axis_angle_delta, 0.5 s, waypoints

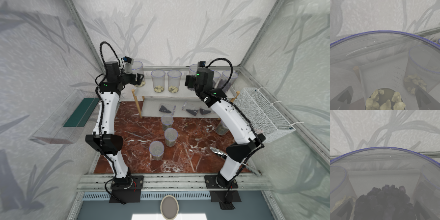R 507 -134 451, 98 -7 -19, -8 -100 -1, 87. L 542 240 454, 88 -42 -23, -44 -90 -1, 88. Camera -53 61 802, 64 0 -77, -1 -100 0

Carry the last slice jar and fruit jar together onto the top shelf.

right position: 4.3 -2.3 -1.9; rotation: 0.35 -0.53 -0.77 7.1; gripper: 4.6
left position: 2.8 -2.0 -4.0; rotation: 0.29 -0.19 -0.94 4.1; gripper: 4.7
